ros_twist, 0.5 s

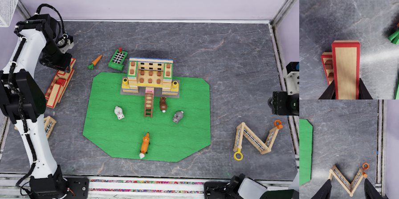R 267 -410 198, 41 0 -91, 0 -100 0, 52. L 454 350 53, -1 0 -100, -26 -96 0, 31. Camera -1 -28 863, 38 3 -93, 3 -100 -2

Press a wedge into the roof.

right_twist: {linear: {x: 0.000, y: 0.000, z: 0.000}, angular: {x: 0.00, y: 0.00, z: 0.00}}
right_gripper: {position: 0.053}
left_twist: {linear: {x: 0.000, y: 0.000, z: 0.001}, angular: {x: 0.00, y: 0.00, z: 0.00}}
left_gripper: {position: 0.000}
